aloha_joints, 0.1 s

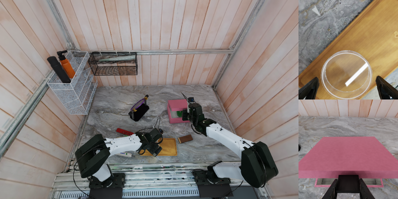R joints 22 76 44 -5 16 12, 374 -203 162, 81 3 -58, 4 -100 0, 34. L joints -58 90 48 -27 -4 -12, 186 34 41, 24 -25 -94, -71 -71 1, 92. Camera -115 59 895, 63 -1 -78, -3 -100 -1
[-1.007, 1.578, 0.837, -0.471, -0.075, -0.205, 1.00, 0.386, 1.323, 0.769, -0.086, 0.284, 0.203, 0.37]

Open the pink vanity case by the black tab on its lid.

[-1.007, 1.578, 0.836, -0.471, -0.075, -0.205, 1.00, 0.362, 1.362, 0.948, -0.219, 0.267, 0.188, 0.33]
